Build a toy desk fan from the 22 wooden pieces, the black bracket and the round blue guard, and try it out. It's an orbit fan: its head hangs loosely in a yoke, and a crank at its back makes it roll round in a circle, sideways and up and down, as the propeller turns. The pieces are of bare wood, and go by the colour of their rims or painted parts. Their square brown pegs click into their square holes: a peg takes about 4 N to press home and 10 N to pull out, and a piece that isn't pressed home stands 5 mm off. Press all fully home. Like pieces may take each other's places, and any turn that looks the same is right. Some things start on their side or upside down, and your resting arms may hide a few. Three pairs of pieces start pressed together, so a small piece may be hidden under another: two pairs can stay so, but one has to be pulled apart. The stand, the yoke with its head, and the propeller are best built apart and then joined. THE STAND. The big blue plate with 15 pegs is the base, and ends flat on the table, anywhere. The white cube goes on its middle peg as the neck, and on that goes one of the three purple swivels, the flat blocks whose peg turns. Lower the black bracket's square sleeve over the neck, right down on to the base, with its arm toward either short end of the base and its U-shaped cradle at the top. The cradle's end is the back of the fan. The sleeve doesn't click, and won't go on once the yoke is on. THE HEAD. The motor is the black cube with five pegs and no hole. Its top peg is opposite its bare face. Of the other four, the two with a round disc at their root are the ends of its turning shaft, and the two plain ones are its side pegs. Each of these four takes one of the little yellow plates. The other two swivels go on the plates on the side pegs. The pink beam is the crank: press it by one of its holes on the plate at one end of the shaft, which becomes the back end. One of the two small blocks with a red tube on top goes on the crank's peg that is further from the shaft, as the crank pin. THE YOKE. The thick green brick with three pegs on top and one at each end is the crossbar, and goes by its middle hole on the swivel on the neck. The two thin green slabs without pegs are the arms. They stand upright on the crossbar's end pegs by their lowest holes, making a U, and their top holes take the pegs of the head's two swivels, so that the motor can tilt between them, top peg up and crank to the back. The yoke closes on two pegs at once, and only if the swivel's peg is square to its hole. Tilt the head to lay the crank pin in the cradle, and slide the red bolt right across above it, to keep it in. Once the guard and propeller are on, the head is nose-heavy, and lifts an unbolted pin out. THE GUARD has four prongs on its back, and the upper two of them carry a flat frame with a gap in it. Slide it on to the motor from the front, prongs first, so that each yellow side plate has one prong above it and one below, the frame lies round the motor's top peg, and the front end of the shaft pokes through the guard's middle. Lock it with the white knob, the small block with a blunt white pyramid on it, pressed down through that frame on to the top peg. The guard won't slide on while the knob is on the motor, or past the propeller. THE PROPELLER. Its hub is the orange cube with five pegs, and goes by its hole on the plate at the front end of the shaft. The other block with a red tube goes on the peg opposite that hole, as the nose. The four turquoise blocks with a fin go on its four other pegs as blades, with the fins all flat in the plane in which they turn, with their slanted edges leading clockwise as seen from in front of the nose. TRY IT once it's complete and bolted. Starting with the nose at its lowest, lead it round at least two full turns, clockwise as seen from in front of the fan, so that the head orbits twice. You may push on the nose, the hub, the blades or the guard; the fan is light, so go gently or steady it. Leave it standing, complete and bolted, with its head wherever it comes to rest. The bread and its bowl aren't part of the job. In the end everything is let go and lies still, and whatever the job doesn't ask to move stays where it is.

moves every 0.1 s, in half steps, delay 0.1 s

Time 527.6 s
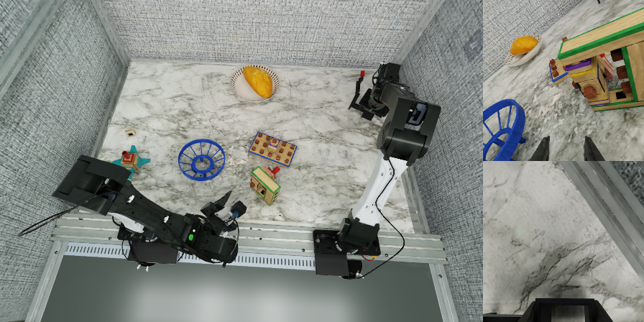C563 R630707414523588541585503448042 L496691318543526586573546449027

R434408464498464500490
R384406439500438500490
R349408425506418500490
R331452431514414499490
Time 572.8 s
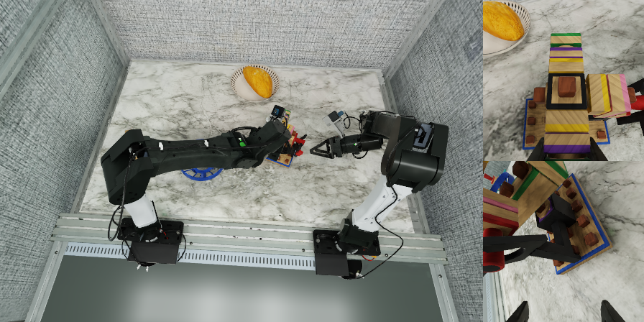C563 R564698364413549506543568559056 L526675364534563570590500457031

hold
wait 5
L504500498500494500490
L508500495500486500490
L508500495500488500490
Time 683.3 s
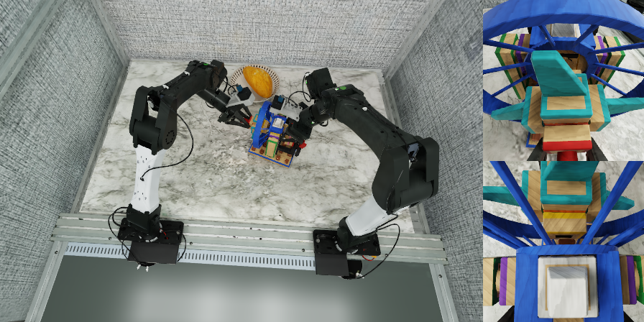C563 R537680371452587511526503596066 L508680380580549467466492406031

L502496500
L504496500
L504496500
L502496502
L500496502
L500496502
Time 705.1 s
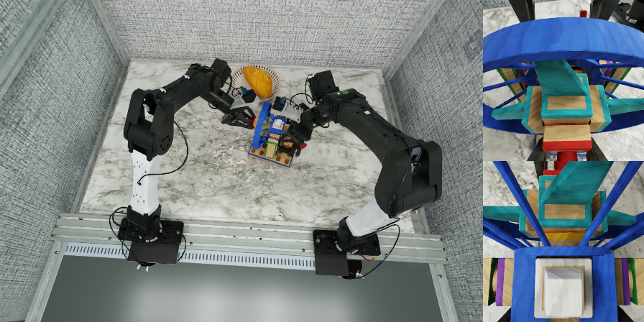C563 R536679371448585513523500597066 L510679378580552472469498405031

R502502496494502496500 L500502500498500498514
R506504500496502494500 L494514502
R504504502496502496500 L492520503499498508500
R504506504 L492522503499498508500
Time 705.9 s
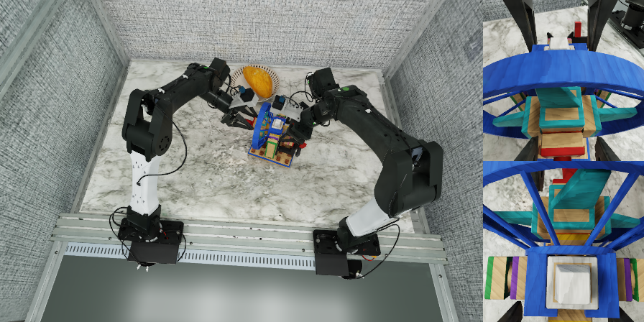C563 R537676370448585511523502597066 L509675378582549472467500406045

R531472488 L453494519497498508500
R521480487 L470516506491500511500
R515480479494514498500 L484528493475492516500
R516474473488530497500 L488526495463484518500
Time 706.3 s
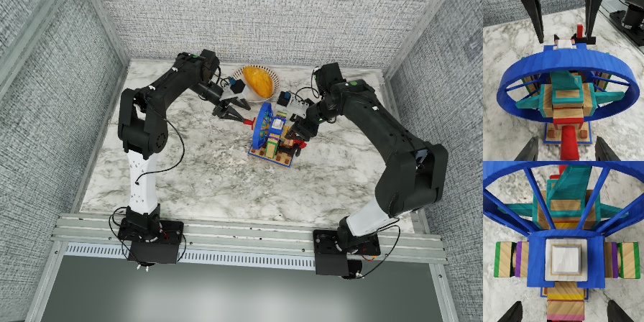C563 R539673369449586509524504597066 L504670380583549473468502405045

R523464458478562495500 L486522495440466526500
R531462450470590494500 L483520491418452533500
R536466442464610496500 L481516489402442536500
R542482439462622498500 L481500491400436536500
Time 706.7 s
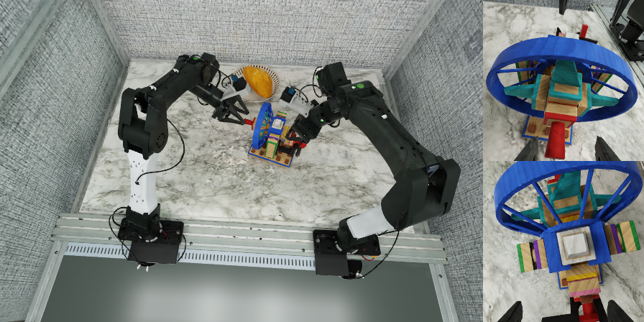C563 R540666364452586515548512587066 L503673379582550471482474405045

R548502441460630503495 L482490495400432536500
R549512445464634506495 L482486497400432534500
R549520451471636512486 L484490497398432533500
R549524455479638515488 L484494499396432533500
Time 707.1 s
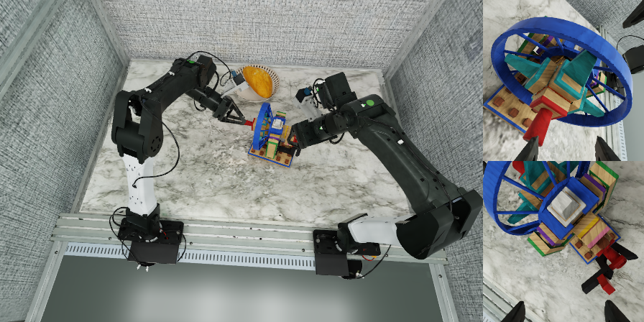C563 R543663351460588526588529539056 L502671378582550472520429432045

R544554471487628519474 L484494499394432531500
R537580488493620520479 L484492499394432531500
R527582516499588514486 L484490499394434529500
R515564541506558508500 L484490499396434529500
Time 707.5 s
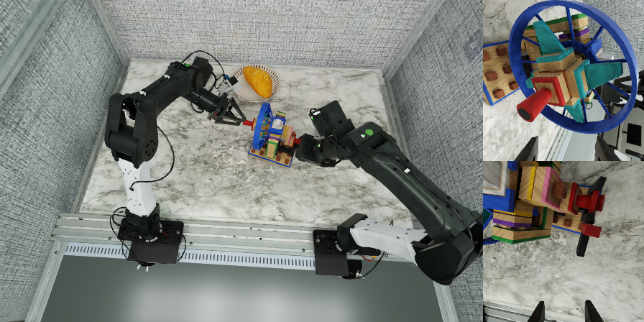C563 R547675342469589534592537487029 L500671377583549473546413484045

R509528550514536503500 L484492499394434529492
R509512542514522501500 L482494497393434527492
R514506529512516497500 L482492497393434527490
R515506521510512495500 L482492497393436527494
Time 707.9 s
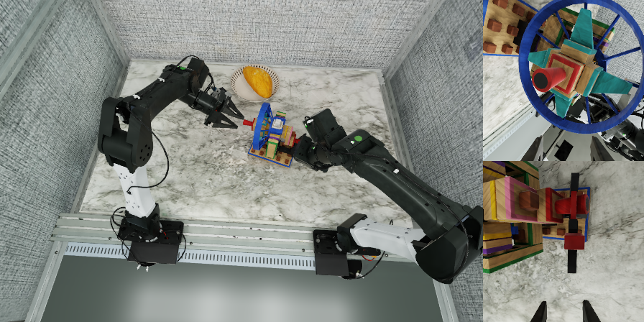C563 R546677346469587539588542478027 L497671375585546474553426541035

R517508517508510494500 L484492499391436525490
R519510515507508492500 L484494497391436525493
R517508511506506494500 L482496495405446522482
R510506507504504496500 L482494495421454517485
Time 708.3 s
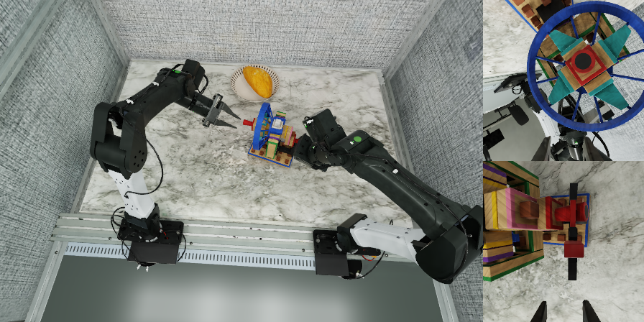C563 R547678347472586542588540476027 L495670372587543476542462583019

R506500506 L484498501449468511492
R504500504 L488504503467480510500
L493506508482488507500
L493508508488492505500
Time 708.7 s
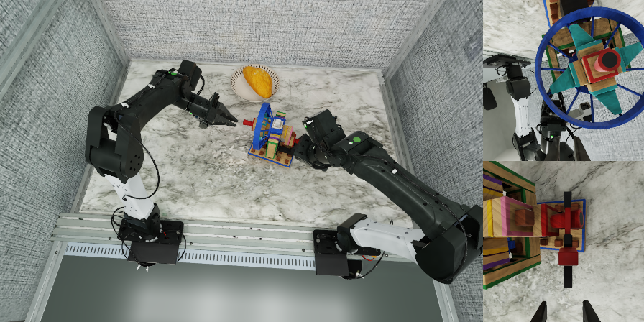C563 R548678348473586544588540476027 L494669371588542477534479592011

L493508508492494505500
L493508508494494504500
L493508508494494504500
L494508506496496504500
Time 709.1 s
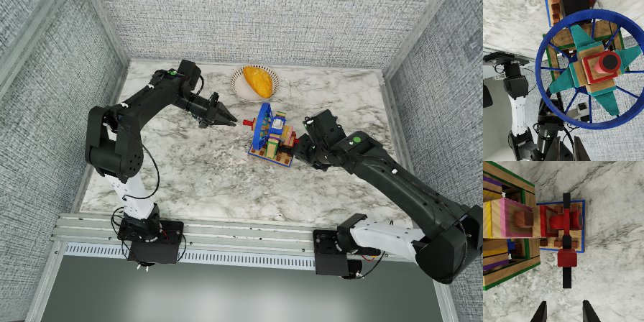C563 R548678348473586544588540475027 L493669372588542478532482593011

L498508504
L498506502
L498506502
L498506502
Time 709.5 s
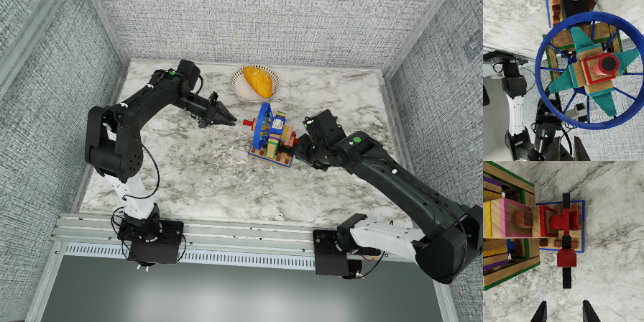C563 R548678348473586544588540475027 L493669372588542479531484594011

L500506502
L500504500
hold
hold
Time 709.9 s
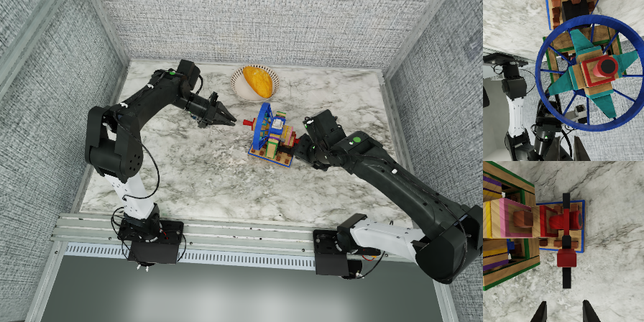C563 R548678348473586544588540476027 L493670372588543479531484594011

hold
R498512506
R499520514498500498500
R497526520
R496524524
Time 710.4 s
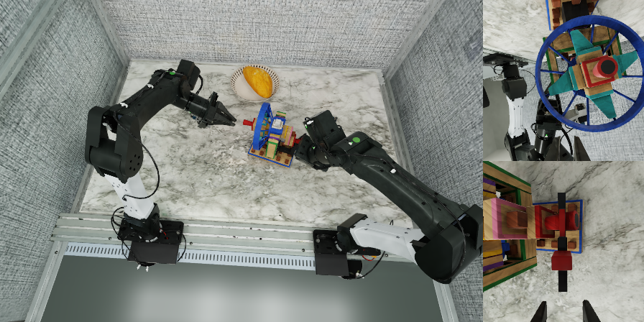C563 R548680349474587543589539475027 L493670372588543479531484594011

R493522520
R493516520500498500500
R491516519
R493516518
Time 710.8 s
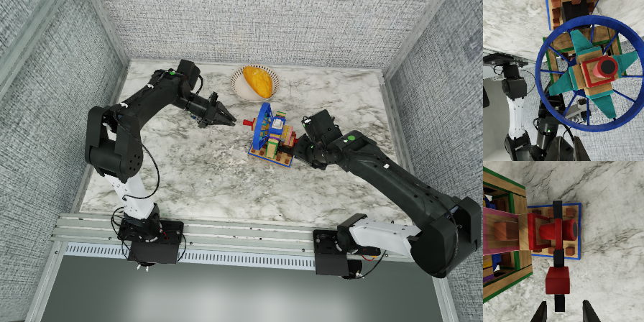C563 R548683351475587542589538475027 L493670372588543479531484594011

R493516518498498500500
R495512514
R493508510
R493502508
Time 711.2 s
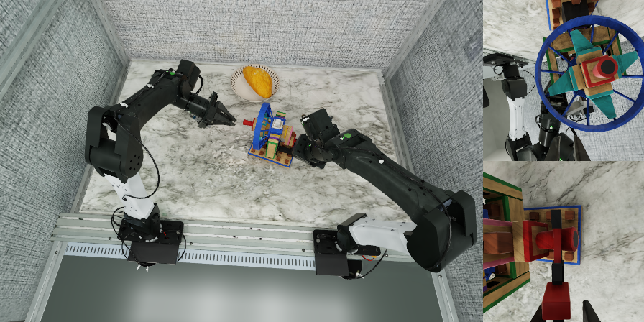C563 R548685352475588541589537475027 L493670372588543479531484594011

R494502506
R494502506
R494502506500500502473
R496502504500500500473
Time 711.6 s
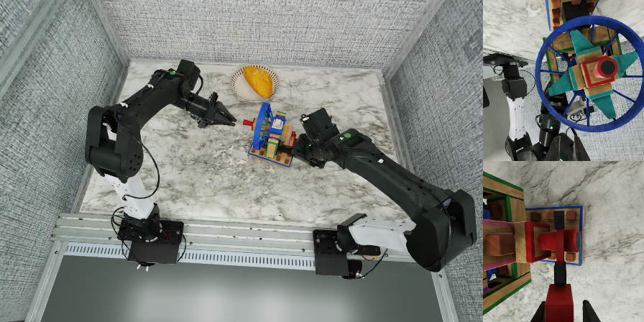C563 R548685353475588541589538475018 L493670372588543479531484594011

R496500504500500500492
R500502502500502500494
R500502502500502500494
R500502502500502500494
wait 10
R500502500 L508510499
R500500500 L516518499498498502500
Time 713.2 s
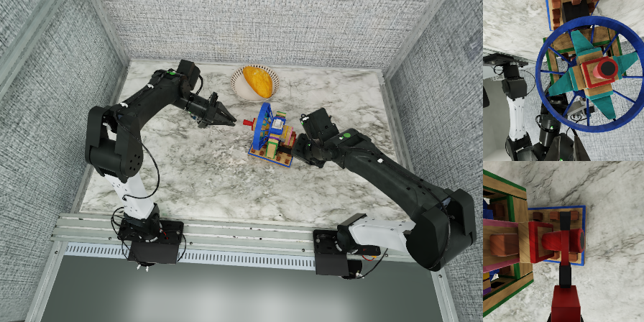C563 R547685353474587541589538475008 L493670372588543479530483594011

R500500500 L532526496
L540526497
L534518502
L531510508504494502500
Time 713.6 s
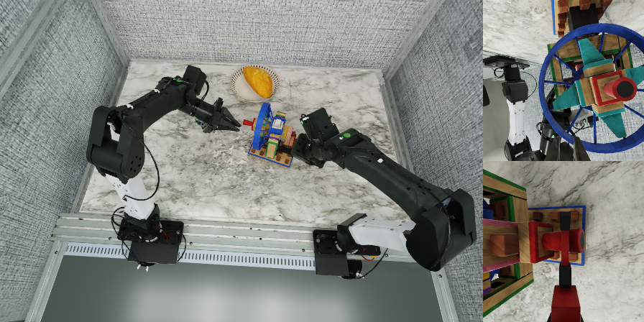C563 R547685353474587541589538475008 L497675370587543477531486594011

L527506510504494500500
L525506508504494502500
L522502507504496500500
L520500507
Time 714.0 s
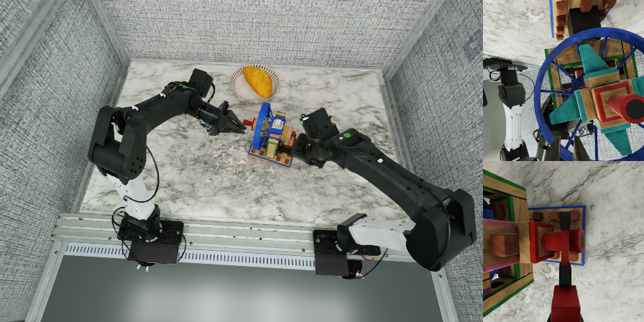C563 R547685353474587541589538475008 L501677370587544478530487594011

L518502505
L516502505
L518504503
L514502505
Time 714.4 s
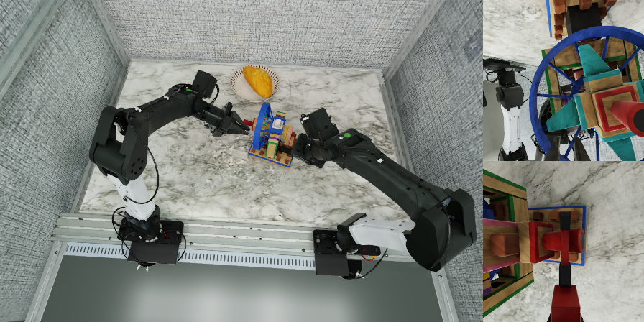C563 R547685353474587541589538476008 L503678369587544479530486594011

L508500505
L505500508
L503500508
L502500506
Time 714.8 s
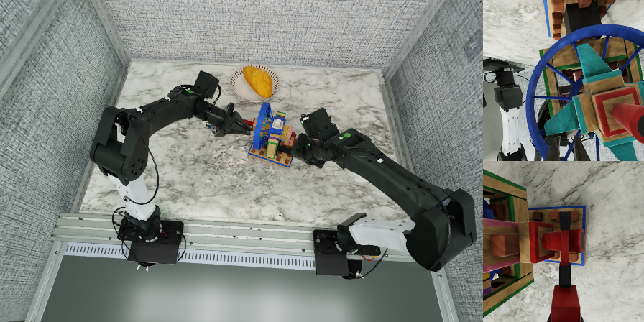C563 R547685353474587541589538476008 L505678369588543479530486594011

L502500504
L500500504
hold
L497516510
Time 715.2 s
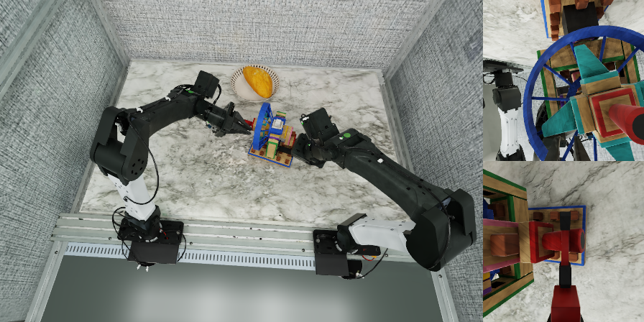C563 R547685353474587541589538476008 L505679370588544480529485595011

L493532520
L494542532
L497542540
L501524554547522489500
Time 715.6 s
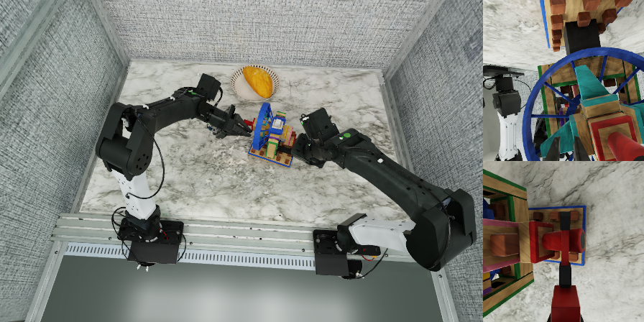C563 R547685353474587541589539476008 L505687372586545478529490595011

L508506566595544478500
L517486571630562470500
L516480567646572467500
L522470561652578466500
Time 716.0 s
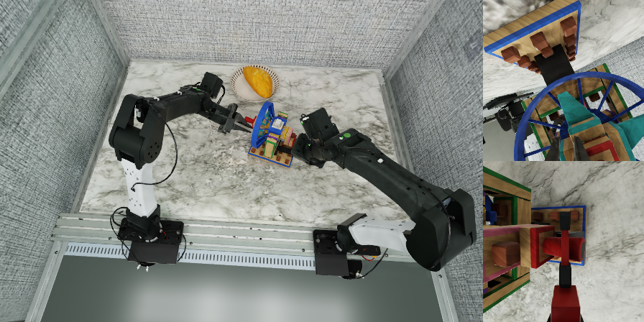C563 R547685353473587541589539476008 L508689382586547479546447571011

L526460556656580466500
L527448546658580466500
L526440536658582466500
L525432522658582466500
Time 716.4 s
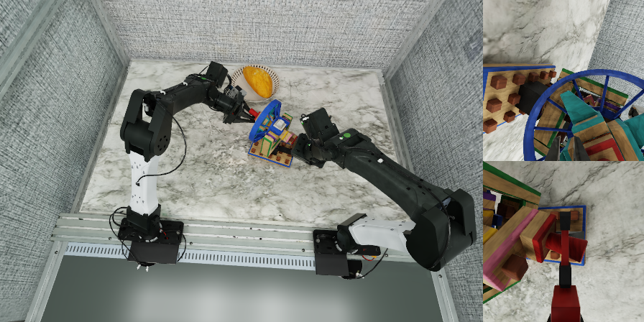C563 R547685353473587541589539476008 L512683391585549482549413498011

L525428514658582466500
L524428496656584468500
L521428487656584468500
L514430473656584470500
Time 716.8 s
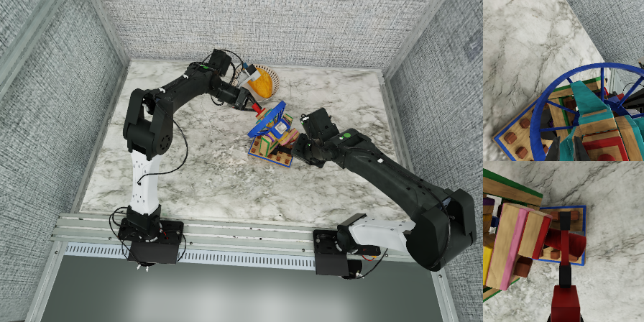C563 R547685353473587541589539476008 L516673392586549485522438425011

L510432461656582468500
L503430448658582468500
L496424438660584466500
L488436431660584466500
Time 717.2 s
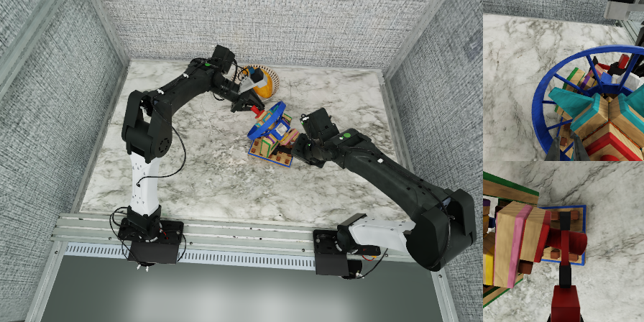C563 R547685353473587541589539476008 L517668385587548487482505402011

L483450425658584466500
L479470429575542483500
L480484437490502501500
L478502445421468515500
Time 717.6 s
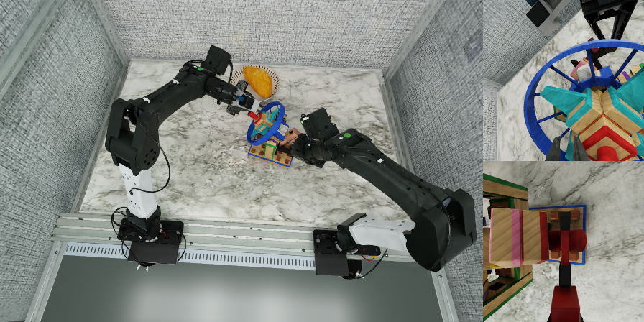C563 R547685353473587541589539476008 L515662377589545489463556426010

L479516451385450521500
L477508459373440522500
L478492465373434520500
L480484475373430520500
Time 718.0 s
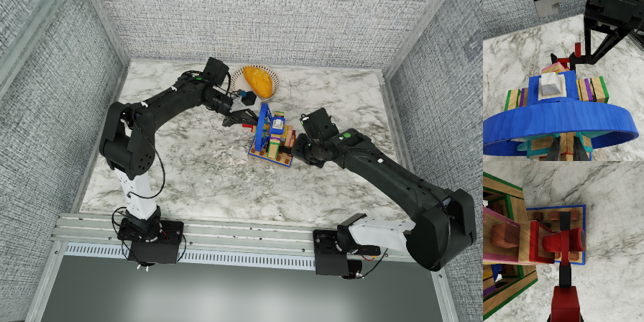C563 R547685353473587541589539475008 L512669370585549484484496401010

L483486479373430518500
L487492485373430518500
L485498489371430518500
L486498497373430518500
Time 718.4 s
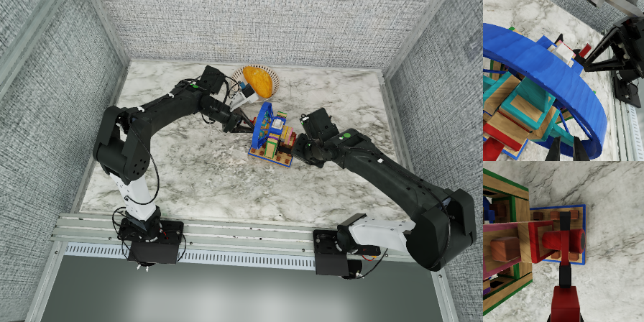C563 R547685353473587541589539475008 L510672368584551482517443419010

L484496503373428518500
L487494509373428518500
L487496513373428516500
L491500517373430516500
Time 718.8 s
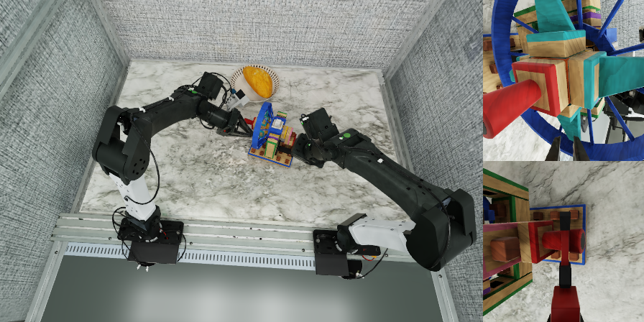C563 R547685353473587541589539475008 L508678369584551481547414480010

L491506519371430516500
L496512524369430518500
L496518526365430519500
L498516528365430519500
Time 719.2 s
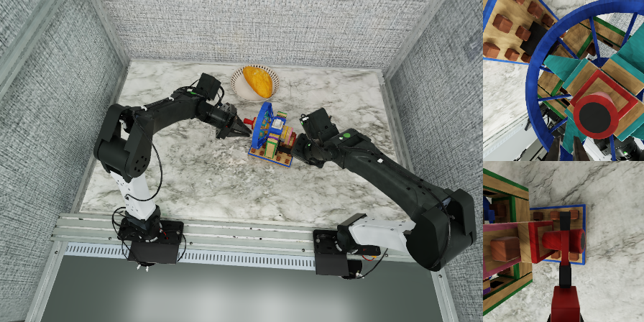C563 R547685353473587541589539475008 L505683372585549480550436558010

L500508532365430519500
L505500546448472503500
L510496559527512488500
L516486567593546474500
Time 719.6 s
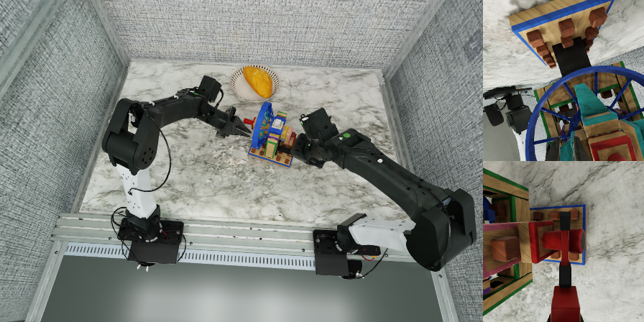C563 R547685353474587541589539475008 L506689377586547480539467586010

L518480563624564470500
L522468557640574467500
L525458552648580467500
L527446544652582466500
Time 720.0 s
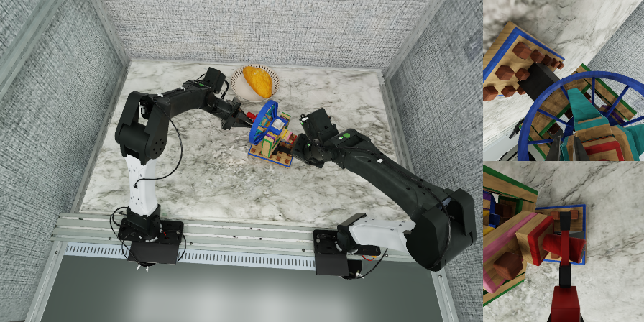C563 R547685353474587541589539475008 L510688386585549481552428546010

L526440534654584466500
L517454517612562473500
L508470505571540481500
L504482498535522490500
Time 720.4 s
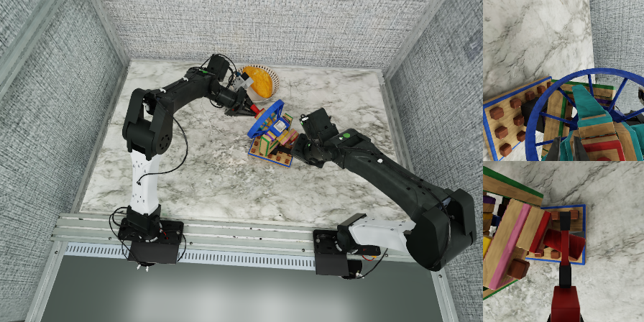C563 R547685353474587541589539475008 L513680392585549483544415472010

L502484498520514493500
L504484498512510493500
L504484500508506494500
L504484500506504494500
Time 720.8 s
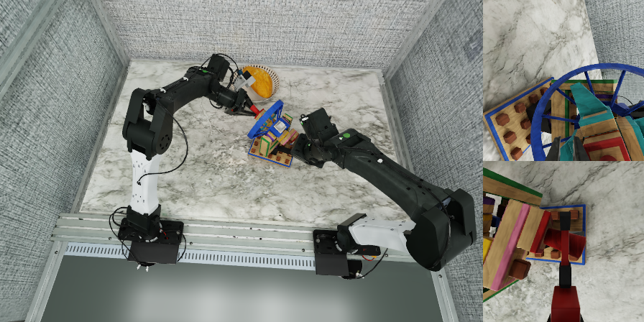C563 R547685353474587541589539475008 L513680392585550483542416465010

L504486500504504494500
L504486500
L502488500
L502494498
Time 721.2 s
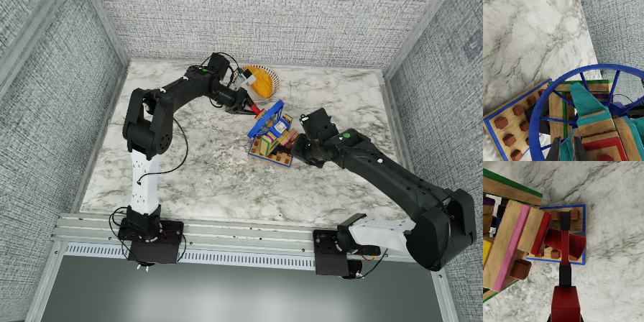C563 R547685353474587541589539475008 L514678392586548483539416462010

hold
hold
hold
L506482502540520493500
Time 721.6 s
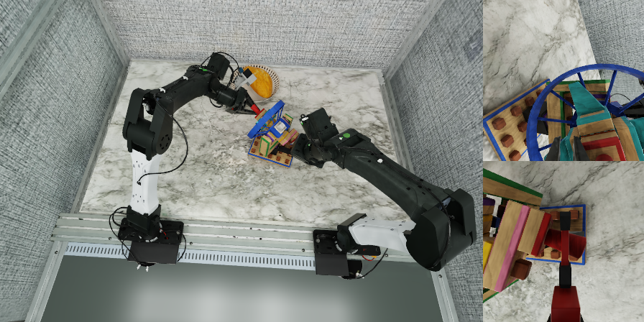C563 R547685353474587541589539475008 L514678392586548482539416462010

L514464503583542485500
L520448499619560478500
L519444489637568475500
L510452473645572475500
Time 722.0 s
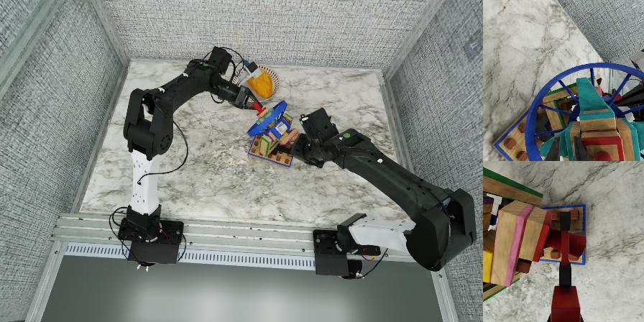C563 R547685353474587541589539475008 L517671391587547484518440422010

L504452464649574475500
L497444450655576472500
L490446441659576472500
L482464433657574474500
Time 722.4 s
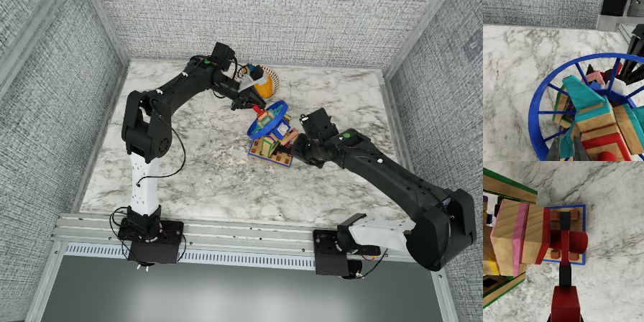C563 R547685353474587541589539475008 L518664384588545484479507403010

L476480437657572474500
L477496449577532489500
L478504463498492506500
L480510473433460520500
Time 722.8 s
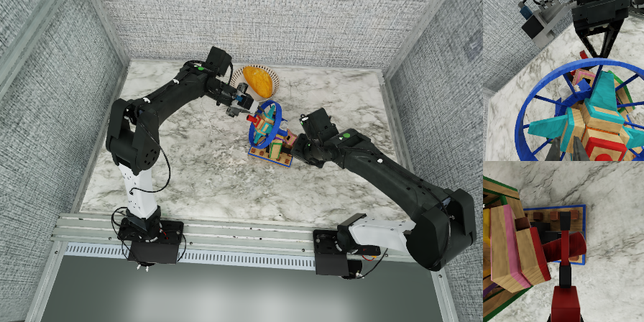C563 R547685353474587541589539475008 L514662373589543483461551423010

L478514475399442526500
L477518477382434530500
L475520480374430532500
L477520485370428532500
